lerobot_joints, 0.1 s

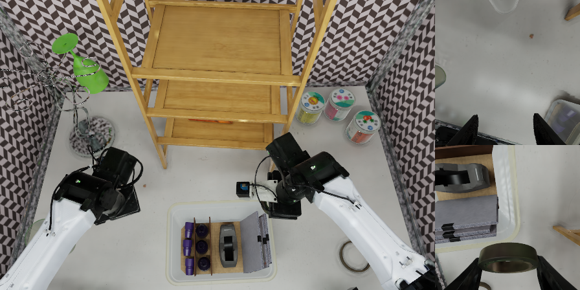R joints 28 88 80 -72 -8 -59, 259 -142 169, 8 19 -98, 100 -6 7, 62. L joints -21 79 70 -72 -10 -38, 254 244 162, 19 11 -98, 32 -95 -5, 60. Camera 15 -3 941, 47 0 -88, -2 -100 -1
{"right_j1.pos": 27.6, "right_j2.pos": 88.3, "right_j3.pos": 79.6, "right_j4.pos": -71.5, "right_j5.pos": -7.7, "right_j6.pos": -58.7, "right_grip.pos": 66, "left_j1.pos": -20.8, "left_j2.pos": 79.2, "left_j3.pos": 70.3, "left_j4.pos": -72.2, "left_j5.pos": -10.4, "left_j6.pos": -38.2, "left_grip.pos": 63}

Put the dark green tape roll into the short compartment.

{"right_j1.pos": 32.6, "right_j2.pos": 86.3, "right_j3.pos": 78.3, "right_j4.pos": -65.8, "right_j5.pos": -11.6, "right_j6.pos": -54.7, "right_grip.pos": 62, "left_j1.pos": -20.7, "left_j2.pos": 79.2, "left_j3.pos": 70.1, "left_j4.pos": -71.9, "left_j5.pos": -10.0, "left_j6.pos": -38.1, "left_grip.pos": 63}
